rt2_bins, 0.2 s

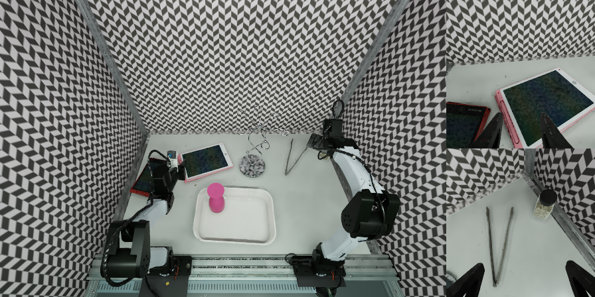R 458 -390 222, 60 -33 -73, -50 -86 -2, 87. L 404 281 174, 95 -13 -28, -14 -99 0, 39. Camera -108 69 910, 63 1 -78, 0 -100 -1

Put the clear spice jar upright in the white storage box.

0 135 117 122 128 131 122 25 128 128 128 128 128 128 143
